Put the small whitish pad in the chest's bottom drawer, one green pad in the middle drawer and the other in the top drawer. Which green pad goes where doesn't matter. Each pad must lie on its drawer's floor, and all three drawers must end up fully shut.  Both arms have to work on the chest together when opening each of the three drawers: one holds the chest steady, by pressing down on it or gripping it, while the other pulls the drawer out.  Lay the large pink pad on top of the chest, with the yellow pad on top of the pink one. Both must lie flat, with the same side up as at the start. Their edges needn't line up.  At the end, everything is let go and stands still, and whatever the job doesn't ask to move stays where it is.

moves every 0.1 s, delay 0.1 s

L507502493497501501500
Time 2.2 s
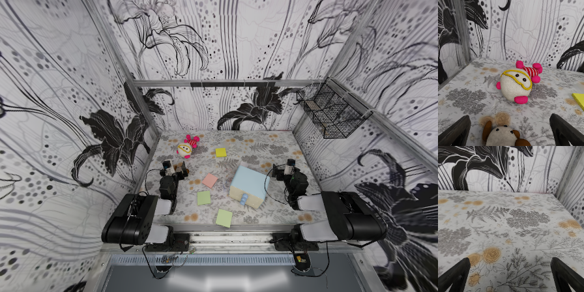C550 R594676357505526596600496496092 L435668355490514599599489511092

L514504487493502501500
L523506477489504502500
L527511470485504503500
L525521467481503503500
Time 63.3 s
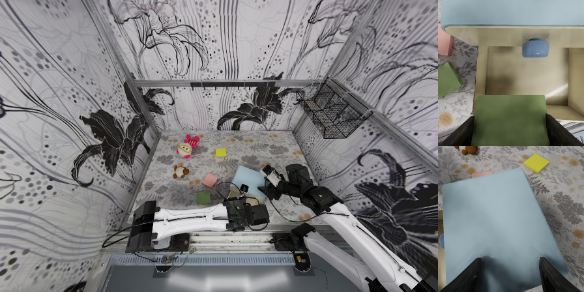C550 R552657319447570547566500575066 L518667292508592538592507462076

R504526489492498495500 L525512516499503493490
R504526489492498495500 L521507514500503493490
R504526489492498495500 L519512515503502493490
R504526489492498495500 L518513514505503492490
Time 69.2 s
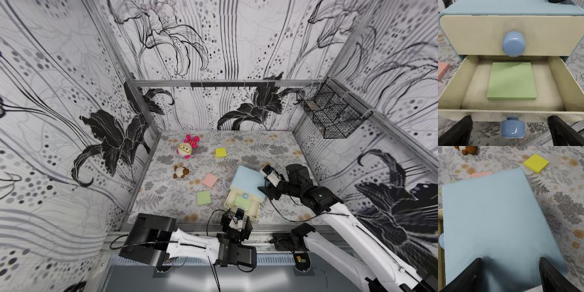C550 R552657319447570547566500575066 L522678291534545582592500461087

R504526489492498495500 L520508533500503501500
R504526489492498495500 L517509527499503501500
R504526489492498495500 L517508527499504501500
R504526489492498495500 L519507526499504501500
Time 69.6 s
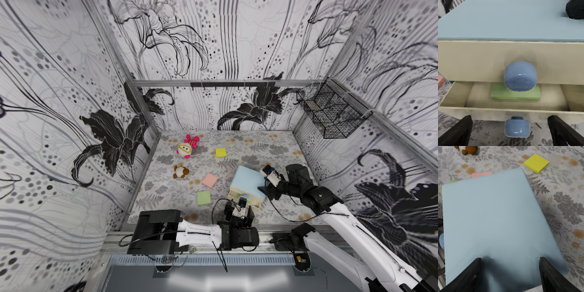C550 R552657319447570547566500575066 L526678302533545583593501462087

R504526489492498495500 L518506524499504501500
R504526489492498495500 L517505519499503500500
R504526489492498495500 L516502509499504499500
R504526489492498495500 L514500504499503498500
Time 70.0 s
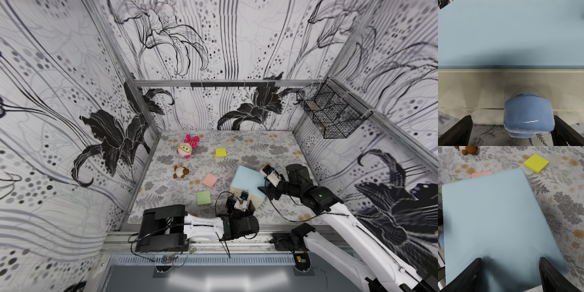C550 R552657319447570547566500575066 L528679309533546583592504461087

R504526489492498495500 L510496500499502497500
R504526489492498495500 L507491498499501497500
R504526489492498495500 L506478495498501497500
R504526489492498495500 L505465493497501498500
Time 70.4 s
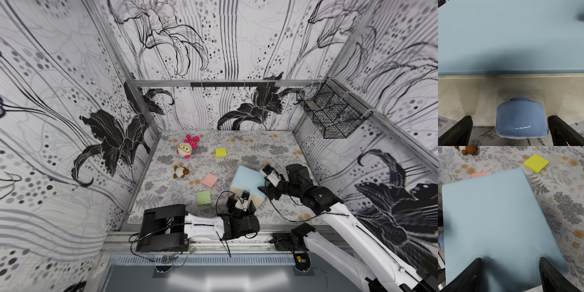C550 R552657319447570547566500575066 L529679309534546582591505460087

R504526489492498495500 L503461495496500497500
R504526489492498495500 L502466495496501498500
R504526489492498495500 L500484496496501500500
R504526489492498495500 L499497496497501502500
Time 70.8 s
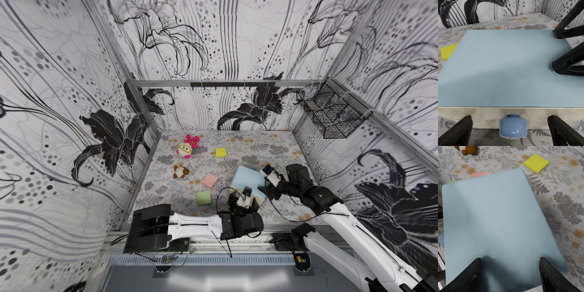C550 R552657319447570547566500575066 L530667308535546582592502460087

R504526489492498495500 L501502497497501501500
R504526489492498495500 L503500498
R504526489492498495500 L505498498498501498500
R504526489492498495500 L505498498498501497500
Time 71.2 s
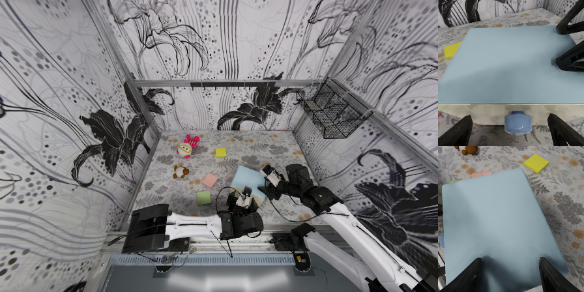C550 R552657319447570547566500575066 L529668308533548581592504460087

R504526489492498495500 L505498498498501498500
R504526489492498495500 L503498499
R504526489492498495500 L503498499
R504526489492498495500
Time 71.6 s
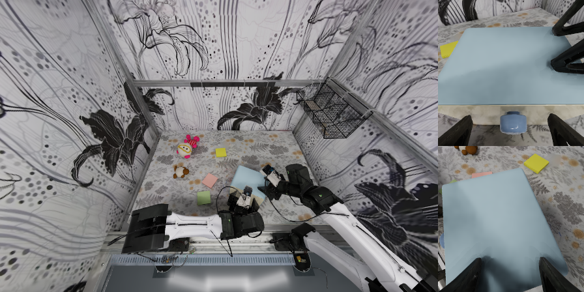C550 R552657319447570547566500575066 L530667307535549580591502459087

R504526489492498495500
R504526489492498495500
R504526489492498495500
R504526489492498495500 L501500500501499500460
R504526489492498495500 L503500500501499500460
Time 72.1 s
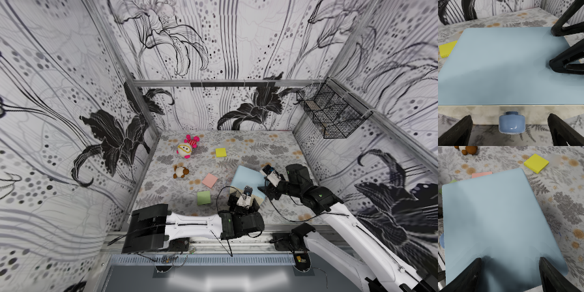C550 R552657319447570547566500575066 L530667307535549580591502459079

R504526489492498495500 L502500500501500500460
R504526489492498495500 L501502500501500501469
R504526489492498495500 L500504500501500501478
R504526489492498495500 L501504500500500500490
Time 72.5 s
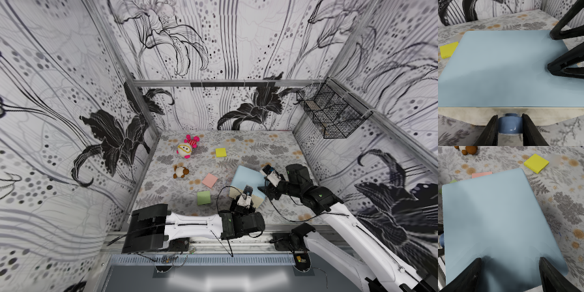C550 R552657319447570547566500575066 L531666307535549580591501460028

R504526489492498495500 L501504500500500500491
R504526489492498495500 L501504500500500500491
R504526489492498495500 L499504494
R504526489492498495500 L496504488
R504526489492498495500 L491504477
R504526489492498495500 L486504468
R504526489492499494500 L482504461
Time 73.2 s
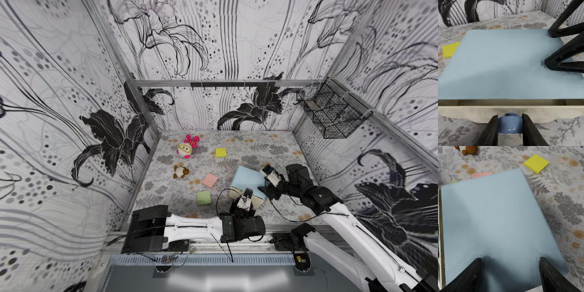C550 R552657319446570547566500575066 L530666304534547581592502461028

R504526489492499494500 L481503462
R505526489492499494500 L485503471
R505526489492499494500 L487503475497501500490
R505526489492499494500 L488503478497501500490
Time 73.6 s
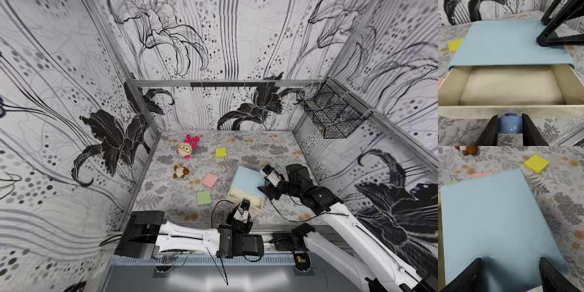C550 R552657319446570547566500575066 L525666294534546582592503461028

R505526489492499494500 L489503479497501500490
R505526490492499494500 L490503481496501501490
R505526490492499494500 L491503484496501501490
R505526489492499494500 L493503488496501501490
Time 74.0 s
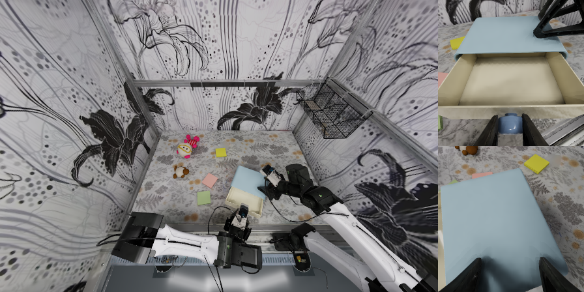C550 R552657319446570547566500575066 L523666289534545582592503461028

R505526489492499494500 L494503490496501501490
R505526490492499494500 L494503489496501501490
R505526490492499494500 L493503488496501501490
R505526489492499494500 L493503488496501501490
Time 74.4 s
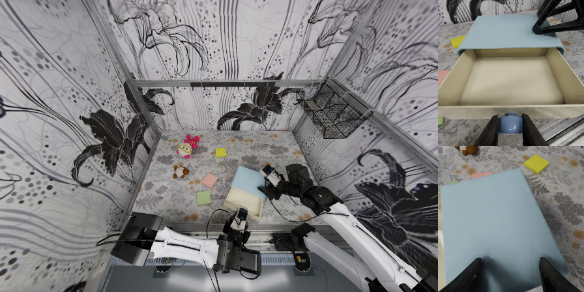C550 R552657319446570547566500575066 L522666287534546582592503460028

R505526489492499494500 L494503490496501501490
R505526489492499494500 L495503493496501501490
R506526489492499494500 L496503495496501501490
R505526490492499494500 L497503495496501501490
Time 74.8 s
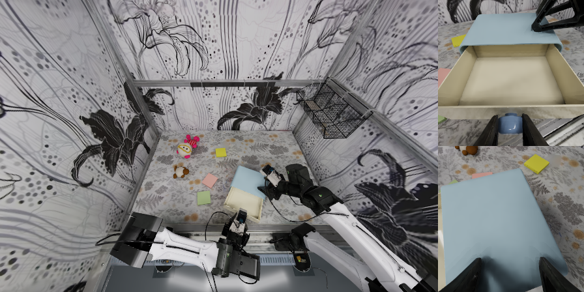C550 R552657319446570547566500575066 L521666285534546582592503460028

R505526489492499494500 L497503496496501501490
R505526489492499494500 L497503496496501501490
R506526489492499494500 L497503496496500501490
R506526489492499494500 L497502497497500501490
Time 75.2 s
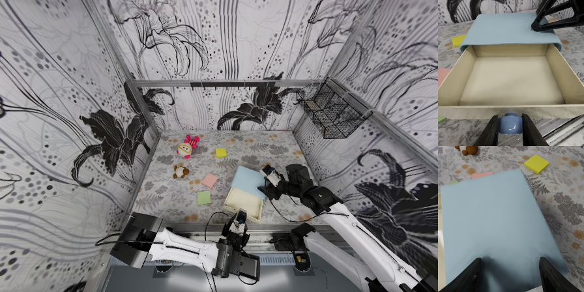C550 R552657319446570547566500575066 L521666285534546582592503460028

R505526489492499494500 L498502498497500501490
R505526489492499494500 L498502499
R505526489492499494500 L499502500
R505526489492499494500
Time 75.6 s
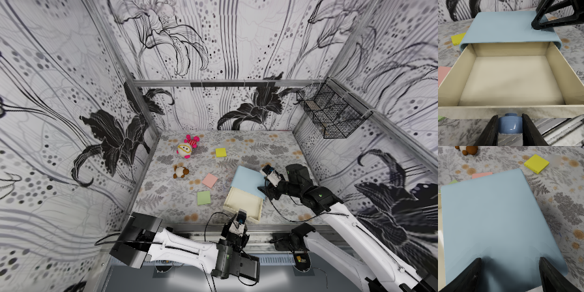C550 R552657319446570547566500575066 L521666284534547581592502460028

R506526489492499494500 L500502500498500500540
R506526489492499494500 L500502500499500500540
R505526489492499494500 L499499502502500500540
R505526489492499494500 L499494505506499500526
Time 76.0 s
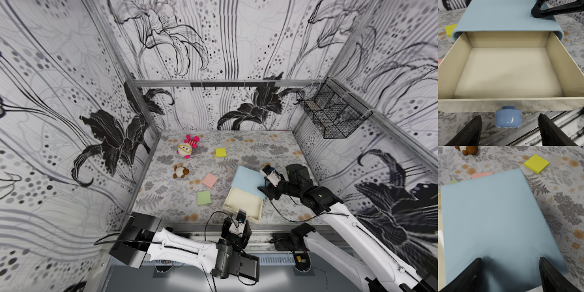C550 R552657319446570547566500575066 L521668282535553577591500459069

R505526489492499494500 L499493506506499500518
R506526490492499494500 L499493506506499500506
R506526490492499494500 L499494505506499500500
R505526489492499494500 L499495504505499500500
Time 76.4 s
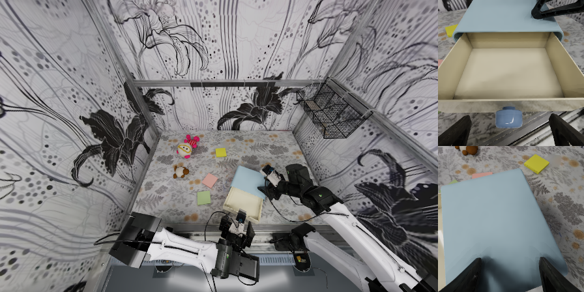C550 R552657319446570547566500575066 L521668283535552578591500459090

R505526489492499494500 L499497503503500500500
R505526489492499494500 L497495497
R505526489492499494500 L493492491500499500500
R505526489492499494500 L480495484496497501500
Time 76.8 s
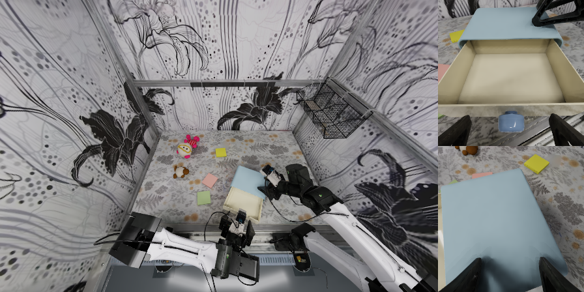C550 R552657319446570547566500575066 L520666283534549580591502460090

R506526489492499494500 L469497480491494500500
R506526489492499494500 L467499484490492500500
R505526489492499494500 L461506487488490501500
R505526489492499494500 L457513487485489502500
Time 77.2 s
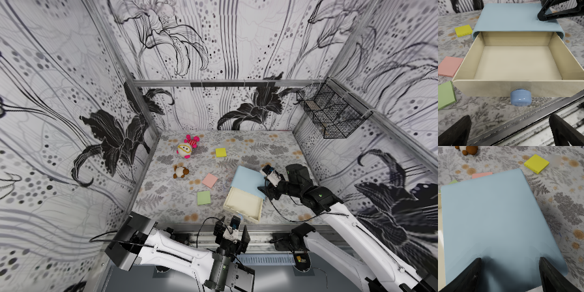C550 R552657319446570547566500575066 L514665278533552579592500462090

R505526489492499494500 L452517486483488503500
R506526489492499494500 L460516490487490504500
R506526490492499494500 L458520499486488506500
R505526489492499494500 L455523506484487507500
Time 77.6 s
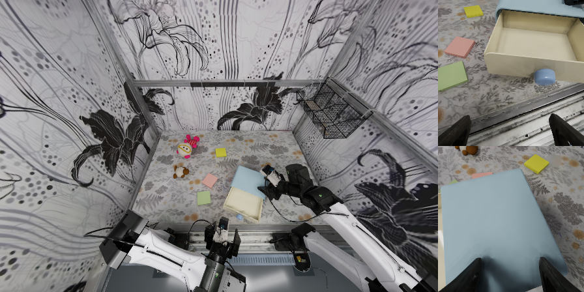C550 R552657319446570547566500575066 L504667274528560575595494469090

R505526489492499494500 L456522508484488506500
R505526489492499494500 L457522513482487506500
R506526490492499494500 L460524517481487507500
R506526489492499494500 L463524516482488507500
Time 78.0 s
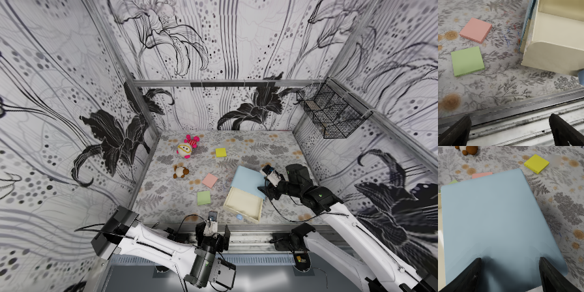C550 R552657319446570547566500575066 L493672279518570569598492481090

R505526489492499494500 L468524517482490506500
R505526489492499494500 L471524517481492506500
R505526489492499494500 L475523517482493506500
R506526489492499494500 L482521520482496505500
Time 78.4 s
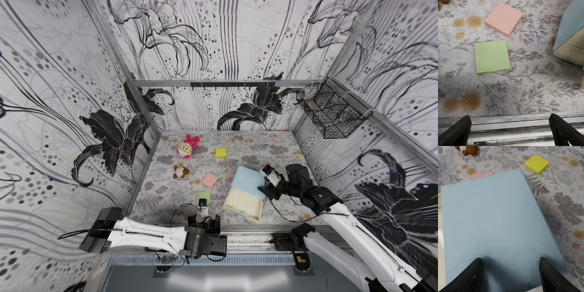C550 R552657319446570547566500575066 L482677288506580560600494498090

R505526489492499494500 L489520524483498504500
R505526489492499494500 L492520529483498503500
R506526489492499494500 L499516516487502502500
R506526489492499494500 L502516515487504501500
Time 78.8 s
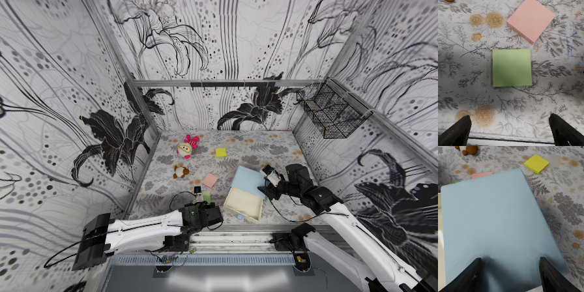C550 R552657319446570547566500575066 L475681300497586550599498511090

R505526489492499494500 L504516516487504501500
R505526489492499494500 L500516521487500500500
R505526489492499494500 L504513518489501499500
R506526489492499494500 L510508514491503497500
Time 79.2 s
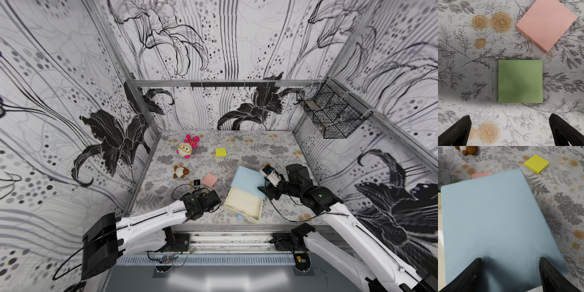C550 R552657319446570547566500575066 L472685307492590542599503513090

R506526489492499494500 L512503509493503496500
R505526489492499494500 L512502508494502496500
R505526489492499494500 L510502507494501496500
R506526490492499494500 L508503508494500497500
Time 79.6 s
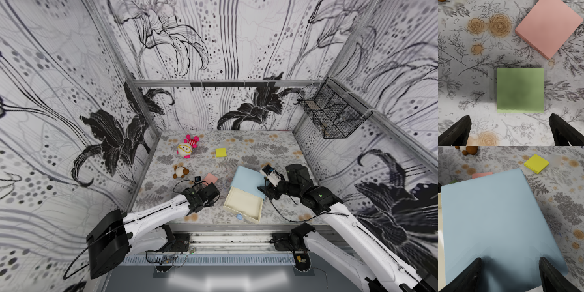C550 R552657319446570547566500575066 L473686311492592538599503513090

R506526489492499494500 L508504508494500497500
R505526489492499494500 L508503507495500497500
R505526489492499494500 L508503507495500496500
R505526489492499494500 L508502506495500496500
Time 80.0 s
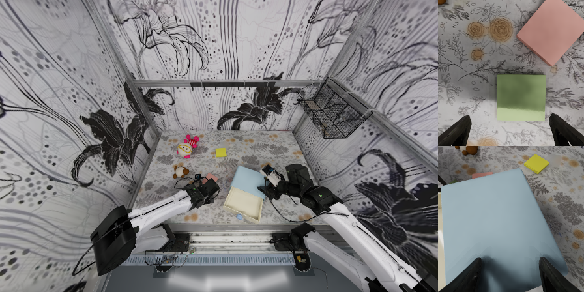C550 R552657319446570547566500575066 L472687313491593536599504514090

R505526489492499494500 L509502504496500496500
R506526489492499494500 L510502502496500496500
R506526489492499494500 L510501500496500496500
R505526489492499494500 L509501500496500496500
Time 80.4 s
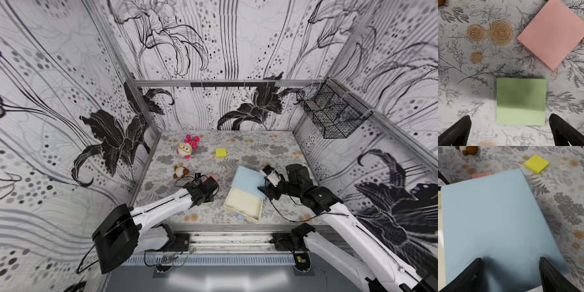C550 R552657319446570547566500575066 L472687315491593534599504514090

R505526489492499494500 L509501500497500496500
R505526489492499494500 L508501500497500497500
R505526489492499494500 L507501500497500497500
R505526489492499494500 L505500500
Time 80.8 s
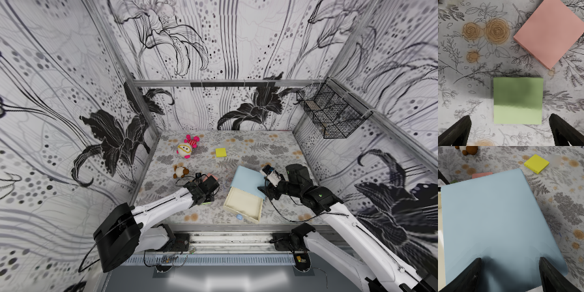C550 R552657319446570547566500575066 L473688315493594533599503514090

R506526489492499494500 L502500499
R506526490492499494500
R505526489492499494500
R505526489492499494500
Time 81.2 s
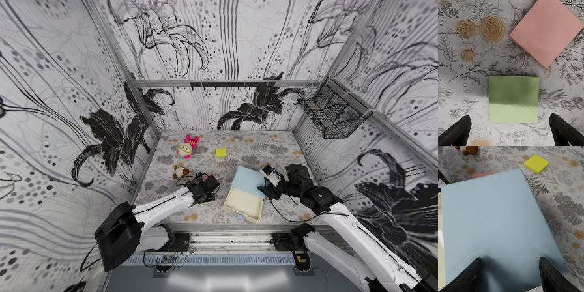C550 R552657319446570547566500575066 L474688315495595531599501514090

R505526489492499494500
R505526489492499494500 L500505502
R505526489492499494500 L501510504
R506526490492499494500 L502518505
R506526489492499494500 L501522505
R505526489492499494500 L500523504
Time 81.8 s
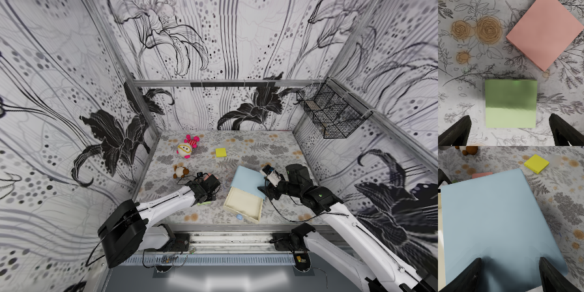C550 R552657319446570547566500575066 L476690316495595531599501514090

R505526489492499494500 L499518502
R505526489492499494500 L499515501
R506526489492499494500 L498513500
R506526489492499494500 L497515498
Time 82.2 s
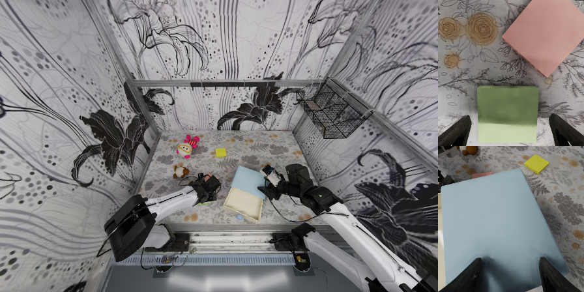C550 R552657319446570547566500575066 L476694317495595532599500514090

R505526489492499494500 L497515498
R505526489492499494500 L496513497
R505526489492499494500 L497512497
R506526489492499494500 L496513496
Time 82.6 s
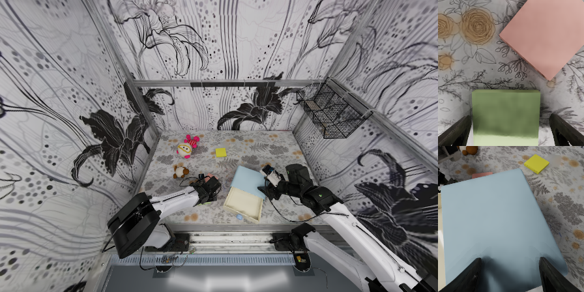C550 R552657319446570547566500575066 L477697318495595532599500514090

R506526489492499494500 L496511496
R505526489492499494500 L496509496
R505526489492499494500 L496507496
R505526489492499494500 L496506496
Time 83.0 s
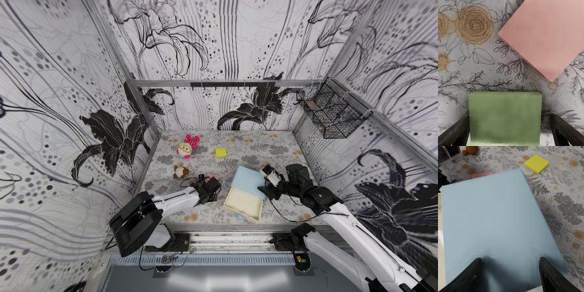C550 R552657319446570547566500575066 L477698318496595532599500514090

R506526489492499494500 L495507495
R506526489492499494500 L495507495
R506526489492499494500 L495506495
R505526489492499494500 L498503497
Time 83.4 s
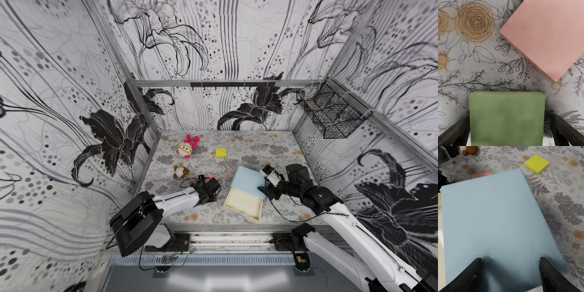C550 R552657319446570547566500575066 L476700317495595532599501514090

R505526489492499494500
R505526489492499494500
R506526489492499494500
R506526489492499494500 L499500500500501500472
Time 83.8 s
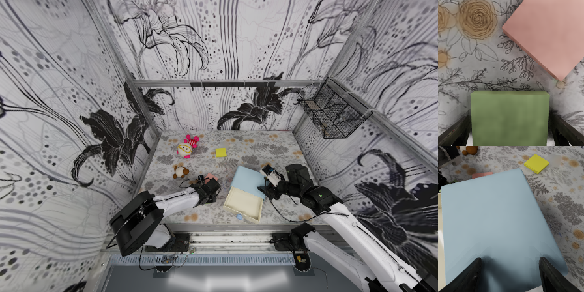C550 R552657319446570547566500575066 L476700317494595531599501514090

R505526489492499494500 L499500500500501500472
R505526489492499494500 L499500500500501500484
R505526489492499494500 L500500500500501500488
R506526489492499494500 L500500500500501500488
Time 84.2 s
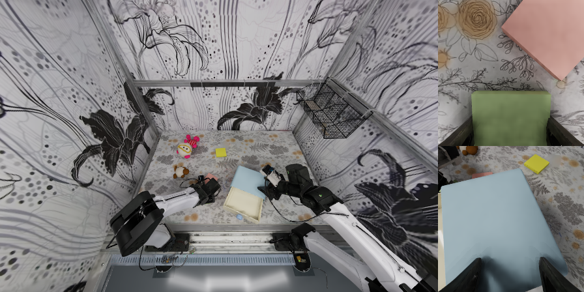C550 R552657319446570547566500575066 L476700317494595531599501514075

R506526490492499494500 L500500500500500500488
R505526489492499494500
R505526489492499494500
R505526489492499494500 L502492499
R506526489492499494500 L504485498
R506526489492499494500 L510466497501501500490
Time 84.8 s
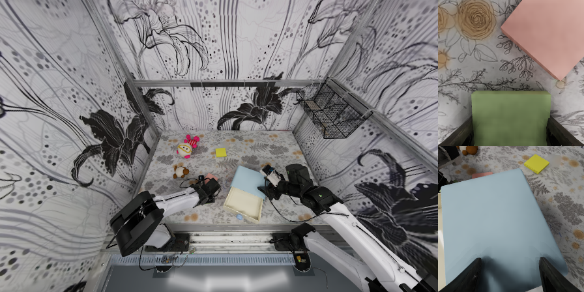C550 R552657319446570547566500575066 L476700317494595531599502513075

R505526489492499494500 L516448497501502499490
R505526489492499494500 L522431497503503498490
R505526489492499494500 L519426494502504499490
R506526489492499494500 L514427489500504502490
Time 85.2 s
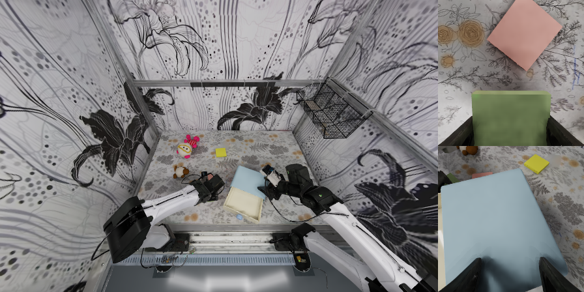C550 R552657319446570547566500575066 L482686317498594533600499508075

R506526489492499494500 L510429487499504504490
R505526489492499494500 L508430487499504504490
R505526489492499494500 L507430487499504504490
R506526489492499494500 L510437486499505505490
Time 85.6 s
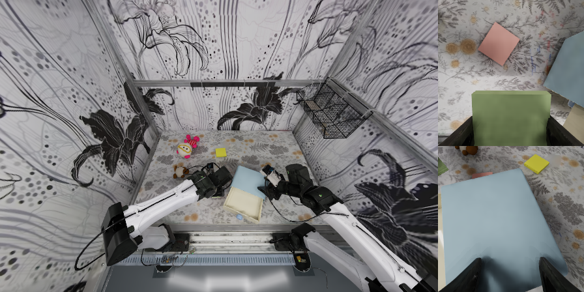C550 R552657319446570547566500575066 L490662315504594535600496501075

R506526489492499494500 L514444484499506506490
R505526489492499494500 L520465482499508507490
R505526489492499494500 L525480482500509506490
R505526489492499494500 L526491483501509506490
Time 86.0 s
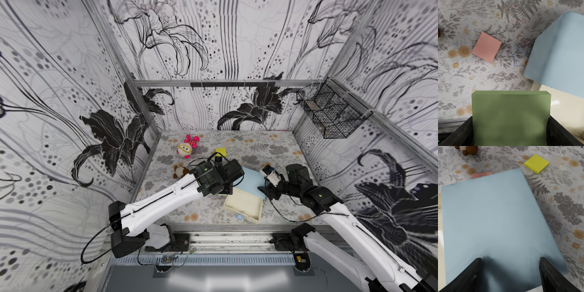C550 R552657319446570547566500575066 L499646311506594534599497490075

R505526489492499494500 L531496486502510504490
R506526489492499494500 L535497488504510501490
R506526490492499494500 L538498489504511500490
R506526489492499494500 L528496495504508499490
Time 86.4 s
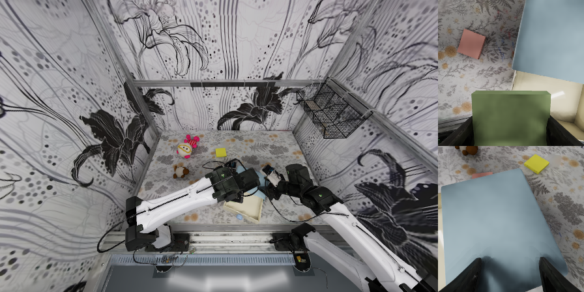C550 R552657319446570547566500575066 L510647304506594533597501477075

R505526489492499494500 L531499496505508498490
R505526489492499494500 L534503495505509498490
R505526489492499494500 L540507493505511497490
R505526489492499494500 L538516494502510498490
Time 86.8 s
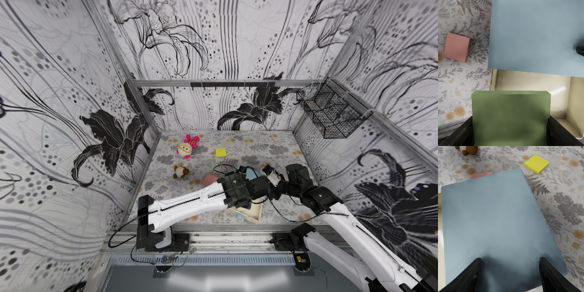C550 R552657319446570547566500575066 L518650301509594533594503467075

R506526489492499494500 L531523497501507498490
R506526490492499494500 L521527501499504498490
R505526489492499494500 L513530501498502499490
R505526489492499494500 L509525501497501499490
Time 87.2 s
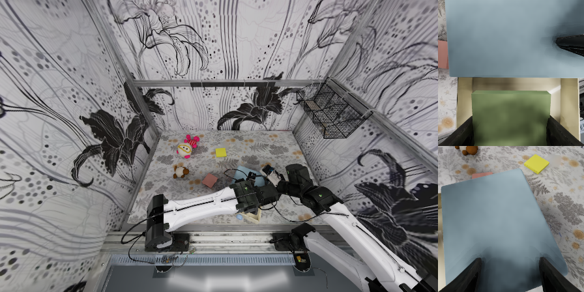C550 R552657319446570547566500575066 L525658299510594532592503460075

R505526489492499494500 L509520502
R506526489492499494500 L509516502
R505526489492499494500 L508514504
R505526489492499494500 L507511504
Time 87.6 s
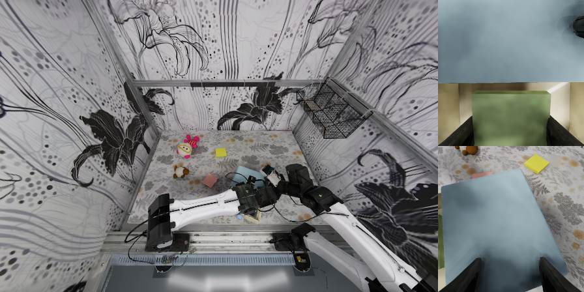C550 R552657319446570547566500575066 L526665299510595529591503459075

R505526489492499494500 L507510504
R506526489492499494500 L505510504
R506526489492499494500 L505510505
R505526489492499494500 L504510505
